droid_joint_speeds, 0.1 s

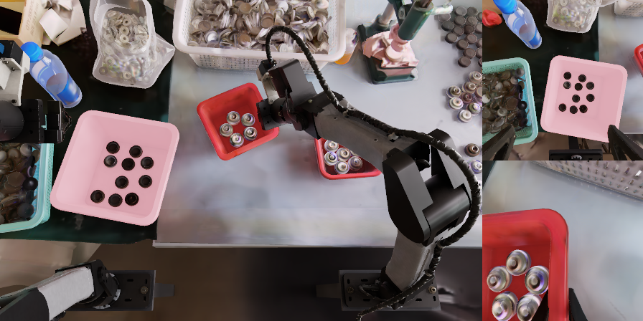R joints 31 113 75 -18 -6 12, 410 -44 70, 42 38 -83, 41 -89 -20, 16. L joints 12 77 97 -85 5 12, 268 352 312, 44 0 -90, -2 -100 -1, 93. Camera -2 9 863, 34 0 -94, 0 -100 -1

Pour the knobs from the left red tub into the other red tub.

[0.01, 0.02, 0.00, 0.00, 0.01, 0.02, 1.00, 0.00, 0.00, 0.00, 0.00, 0.00, 0.00, 0.00]
